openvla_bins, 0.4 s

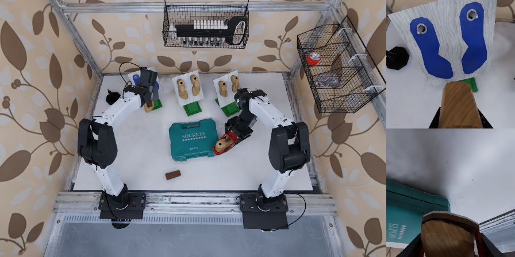R 179 44 916, -26 64 72, 62 69 -39, 61. L -223 -175 976, -19 -22 96, 98 -13 17, 34. Camera 947, -2 -47 -88

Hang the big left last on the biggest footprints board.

128 128 128 128 128 128 55 143 99 132 146 124 102 0
